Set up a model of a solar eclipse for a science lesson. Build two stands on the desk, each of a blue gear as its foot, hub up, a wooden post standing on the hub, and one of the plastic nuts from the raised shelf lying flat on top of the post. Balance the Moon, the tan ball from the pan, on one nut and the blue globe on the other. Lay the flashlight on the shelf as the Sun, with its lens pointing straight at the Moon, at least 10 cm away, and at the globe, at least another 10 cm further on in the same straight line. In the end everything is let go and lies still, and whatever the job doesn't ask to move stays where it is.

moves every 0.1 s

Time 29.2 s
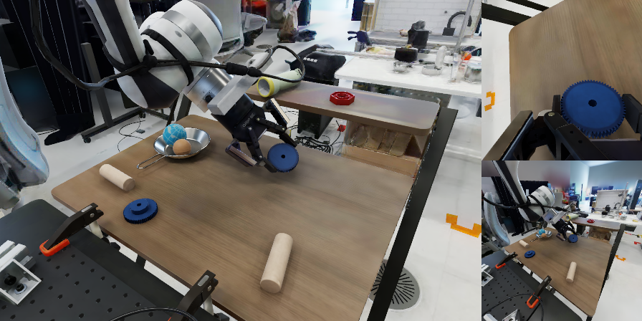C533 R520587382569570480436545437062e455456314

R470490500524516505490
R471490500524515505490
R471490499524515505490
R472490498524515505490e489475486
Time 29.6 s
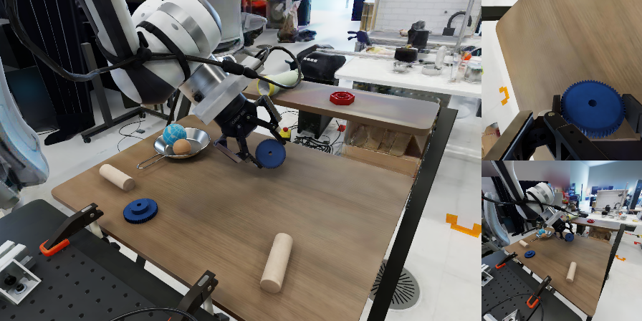C533 R513587386563577489426554460062e455453312

R473489498524515504490e488475487
R475489498524515503490
R477488498524515503490
R479489498524514502490
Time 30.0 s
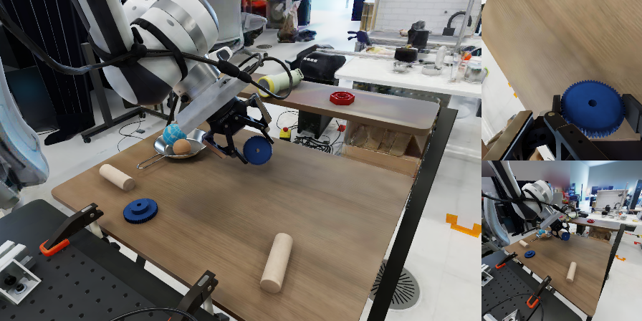C533 R507587390558581501420558485062e454450310

R480489498524514503490
R481489497523514503490
R481489497523514503490
R482489497523515502490
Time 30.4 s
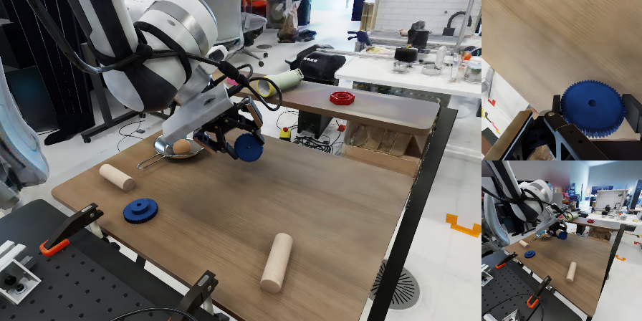C533 R502587393556582514417555511062e454448308

R482489498524515502490
R483489498524515503490
R483488498524514503490
R484488498524514503490
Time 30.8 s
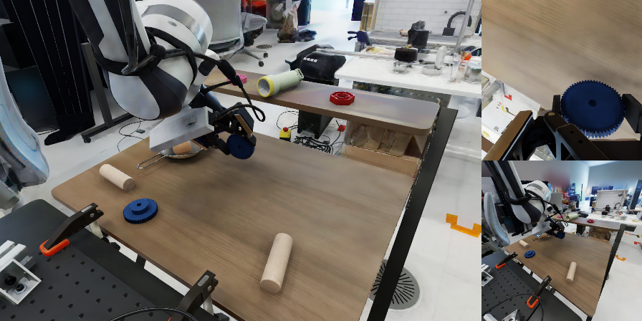C533 R498587395556579526419546535062e454447307

R484488498524514503490
R484489499524514503490
R485490499524515503490
R488492498524515502490
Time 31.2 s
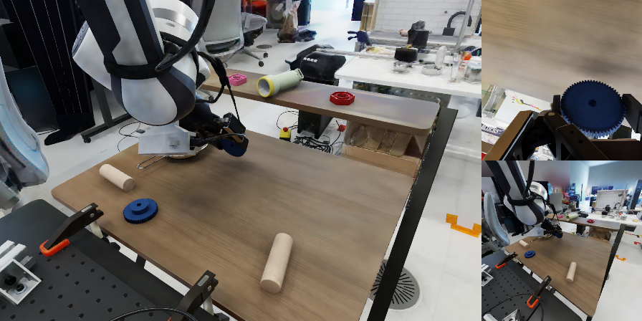C533 R494587397556574537423531555062e454447307

R488495499524515502490
R489500499524515502490
R490504499524515502490
R492509498520512502490
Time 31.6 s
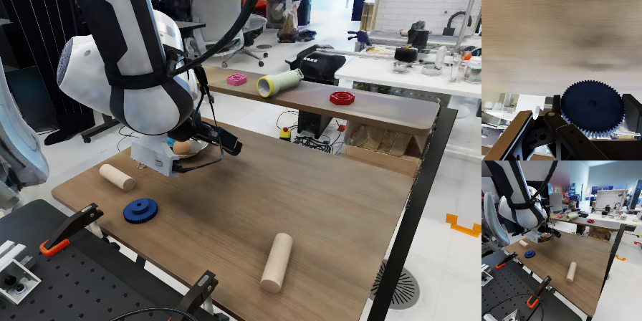C533 R491587399560566546431513571062e456448306

R493510497514509501490
R496509497510506500490
R497507497507505500490
R498505497506504499490
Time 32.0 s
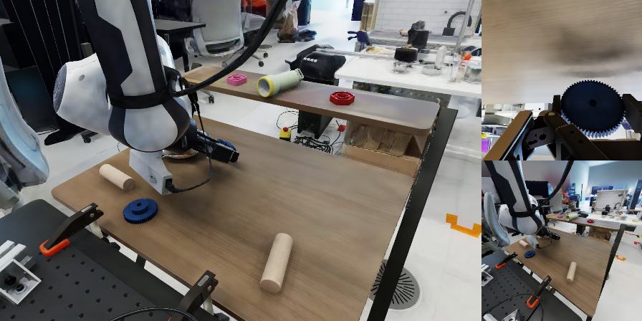C533 R490592399562562548436504576062e458452308

R498505498506504499490
R498504498506503499490
R498503498505502499490
R498500498503502499490e508504494
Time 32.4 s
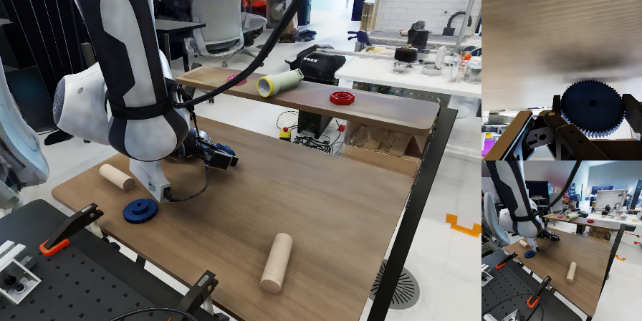C533 R490594399563560550437500578062e459454308

R499497497e507502494
R499496497
R500497496
R500496496
